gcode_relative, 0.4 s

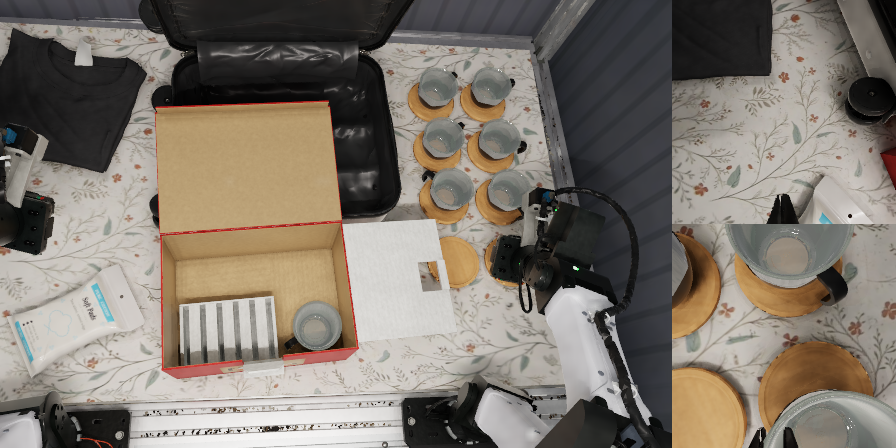R 262 -396 72, 49 -10 -87, -20 -98 0, 10. L 292 306 182, 54 -15 -83, -26 -97 1, 0. Camera 1 7 886, 35 -13 -93, -4 -99 12

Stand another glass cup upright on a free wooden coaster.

T1 G91 G1 X0.3 Y0.4 Z-0.9 A0.0 B0.1 C-0.2 S0.0
